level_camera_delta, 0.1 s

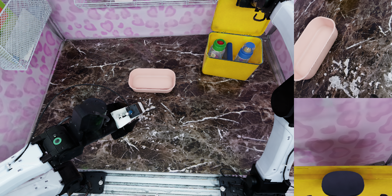R 347 401 603, 24 49 84, 96 -1 -27, 64. L -93 528 219, 58 59 55, 41 38 -83, 49. Camera 699, -7 88 46, 100 8 0

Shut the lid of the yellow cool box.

R500507507499498501501 L500500500500500500501
